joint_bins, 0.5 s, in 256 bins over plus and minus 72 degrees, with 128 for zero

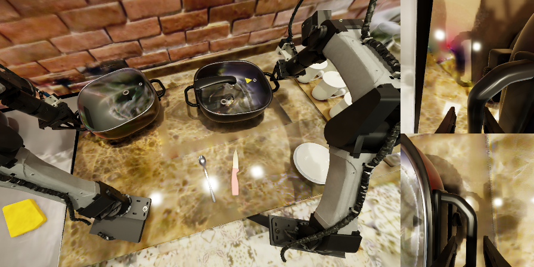R joints 5 141 139 -66 -11 -10, 559 -230 131, 36 23 -90, 32 -94 -11, 34. L joints 48 111 91 -68 6 8, 261 577 107, 9 -5 -99, 63 -77 9, 33. Camera 57 -1 567, 43 11 -90, 14 -99 -6

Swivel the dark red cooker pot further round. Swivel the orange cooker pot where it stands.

128 130 128 130 128 128 92 128 129 126 130 128 128 92
